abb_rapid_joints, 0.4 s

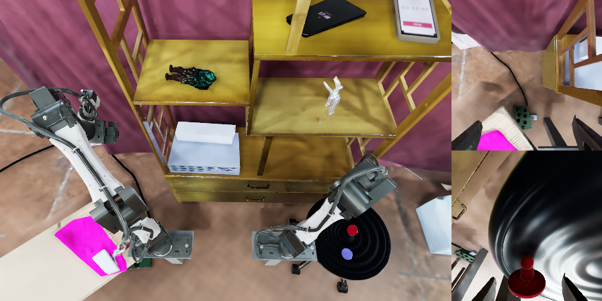R joints -55 112 59 -54 -3 -17, 149 -416 -31, -11 27 -96, -64 -76 -14, 64. L joints 40 89 111 -89 19 37, 275 381 311, 49 -1 -87, -1 -100 0, 92. Camera -163 -16 983, 49 1 -87, 2 -100 -1
T_ROB_R: MoveAbsJ [-55.2,112.1,59.3,-53.8,-3.3,-16.7], vmax, fine, tool0;
T_ROB_R: g_MoveTo 63.5;
T_ROB_L: MoveAbsJ [40.5,89.2,110.8,-88.8,19.4,37.0], vmax, fine, tool0;
T_ROB_L: g_MoveTo 91.8;

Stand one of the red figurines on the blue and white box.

T_ROB_R: MoveAbsJ [-55.0,112.4,57.6,-53.3,-3.5,-16.0], vmax, fine, tool0;
T_ROB_R: g_MoveTo 55.1;
